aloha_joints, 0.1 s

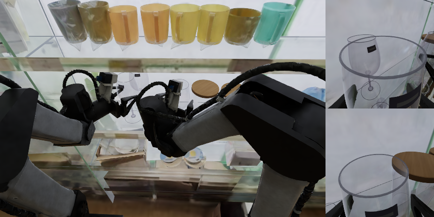R joints 52 103 46 41 75 19, 361 -36 128, 91 -40 -8, -41 -91 -6, 88. L joints 6 86 26 55 43 5, 379 149 135, 78 -62 -8, -62 -78 -1, 77. Camera -88 0 513, 72 4 -69, 4 -100 -1
[0.097, 1.509, 0.445, 0.954, 0.759, 0.085, 0.82, 0.907, 1.800, 0.802, 0.710, 1.307, 0.335, 0.94]

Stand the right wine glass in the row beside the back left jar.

[0.097, 1.509, 0.445, 0.954, 0.759, 0.085, 0.70, 0.903, 1.825, 0.800, 0.676, 1.295, 0.334, 0.99]
